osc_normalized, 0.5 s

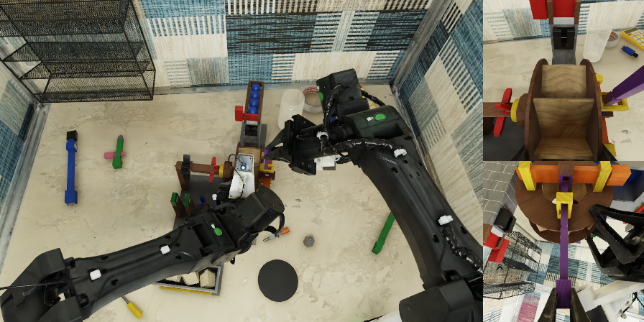R 355 -116 255, 24 68 -69, -97 16 -18, 13. L 335 -64 146, 81 -14 -56, -17 -99 0, 58. Camera 19 -46 827, 49 -2 -87, -5 -100 -1

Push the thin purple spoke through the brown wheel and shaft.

[-0.010, -0.006, -0.017, 0.000, 0.000, 0.000, 1.00, 0.000, -0.006, 0.003, -0.006, 0.006, -0.015, 0.64]
